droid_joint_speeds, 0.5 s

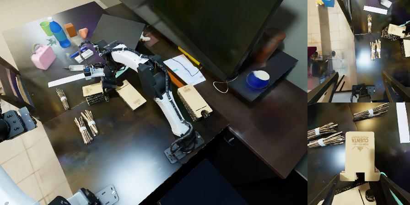R joints 14 132 119 -63 -27 -60, 472 -33 102, 11 50 -86, 98 -21 0, 94. L joints 14 77 98 -84 6 10, 273 278 303, 47 0 -89, 3 -100 2, 94. Camera -111 23 767, 45 -29 -85, -53 -85 1

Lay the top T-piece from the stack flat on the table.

[0.00, -0.01, -0.01, 0.01, 0.00, 0.00, 0.01, 0.00, 0.00, 0.00, 0.00, 0.00, 0.00, 0.00]
